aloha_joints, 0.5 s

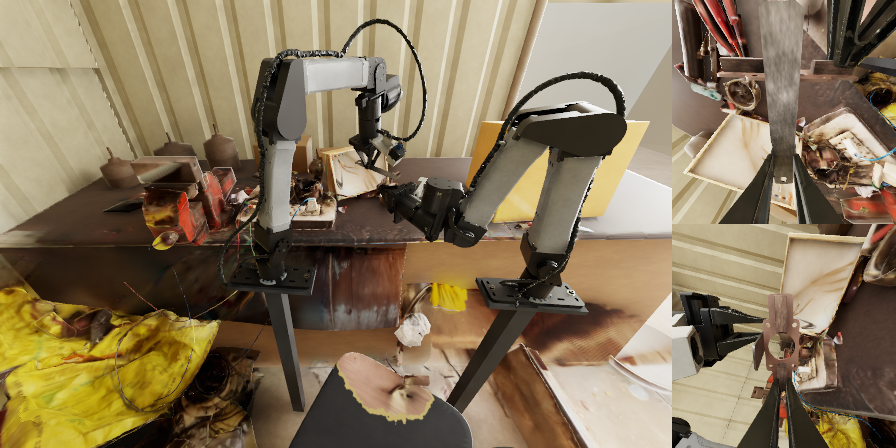R joints 77 100 24 79 42 76, 199 35 167, 83 56 3, 15 -16 -98, 8. L joints -41 102 102 -78 -5 93, 287 75 206, 22 -8 -97, -70 68 -21, 21. Camera -433 109 491, 81 7 -58, 9 -100 0
[-0.724, 1.774, 1.776, -1.355, -0.084, 1.618, 0.23, 1.337, 1.748, 0.414, 1.377, 0.735, 1.326, 0.09]

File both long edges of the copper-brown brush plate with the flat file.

[-0.854, 1.791, 1.787, -1.374, -0.113, 1.485, 0.00, 1.337, 1.747, 0.414, 1.383, 0.737, 1.325, 0.00]
